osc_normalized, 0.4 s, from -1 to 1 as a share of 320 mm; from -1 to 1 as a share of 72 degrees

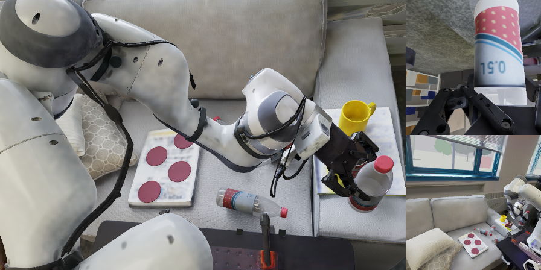R 304 -350 343, -40 -69 -60, 86 -51 0, 66. Camera 0 -212 1069, 48 30 -82, 15 -95 -26

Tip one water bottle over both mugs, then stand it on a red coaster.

[0.007, 0.001, -0.034, 0.039, 0.096, 0.062, 0.37]
